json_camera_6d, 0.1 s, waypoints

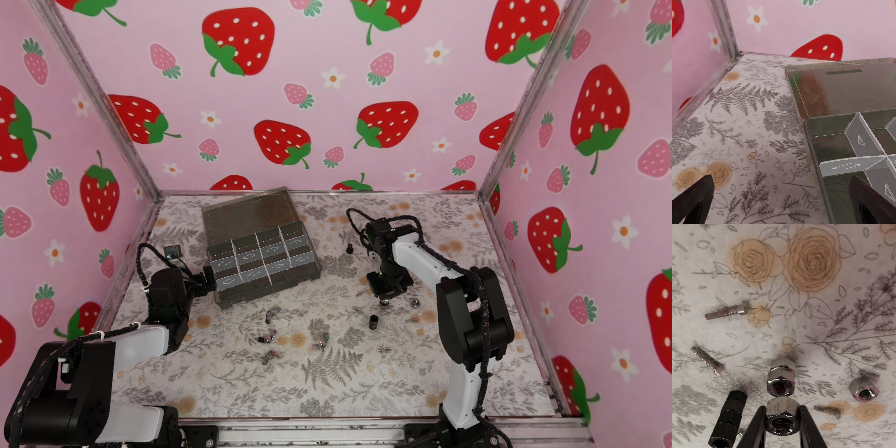R 133 190 916, 1 65 76, 94 -25 21, 25. L -389 119 917, -21 -45 87, 98 -15 15, 95. Camera 892, 0 -63 -78
{"right": {"position": [0.133, 0.190, 0.916], "rotation": [-0.328, -0.720, 0.612, 0.944, -0.255, 0.207], "gripper": 0.025}, "left": {"position": [-0.389, 0.119, 0.917], "rotation": [-0.067, -0.881, -0.468, 0.976, -0.155, 0.152], "gripper": 0.095}}

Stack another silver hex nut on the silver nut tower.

{"right": {"position": [0.132, 0.196, 0.924], "rotation": [-0.328, -0.725, 0.606, 0.945, -0.253, 0.209], "gripper": 0.015}, "left": {"position": [-0.389, 0.118, 0.917], "rotation": [-0.065, -0.881, -0.469, 0.976, -0.153, 0.153], "gripper": 0.095}}
